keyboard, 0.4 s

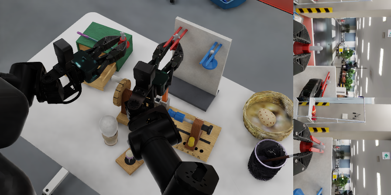R 83 739 729, 45 -11 89, 89 0 -45, 19. L -73 735 741, 72 -3 69, 69 0 -72, 19. Camera 967, 0 81 59, 100 0 0

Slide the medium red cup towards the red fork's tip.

R> f1 w1 x19 L> x19
